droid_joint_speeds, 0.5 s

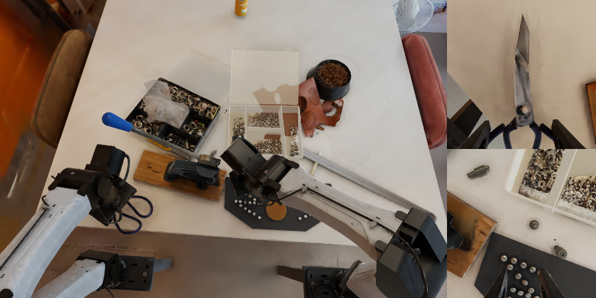R joints 50 102 71 -43 9 27, 265 -34 65, 29 11 -95, 37 -93 0, 35. L joints -5 69 39 -59 -8 -64, 174 317 50, 2 13 -99, 85 -52 -5, 66. Camera 58 25 779, 38 1 -93, 5 -100 1

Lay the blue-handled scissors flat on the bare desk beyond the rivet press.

[0.00, 0.00, 0.00, 0.00, 0.00, 0.00, 0.64, 0.75, 0.21, 0.13, 0.20, 0.11, 1.15, 0.41]
